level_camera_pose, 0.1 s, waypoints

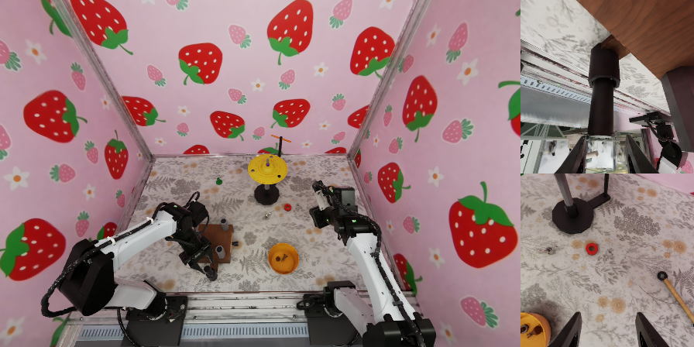R 209 703 408, -19 75 64, 93 -8 37, 52. L -191 781 230, 40 81 -42, 73 0 69, 37. Camera 898, -1 77 64, 100 1 0
R552676352481575564593492537052 L452695308540581458573500569037

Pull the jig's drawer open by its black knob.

R543680349481582554585486551048 L451691307540582458573500569038
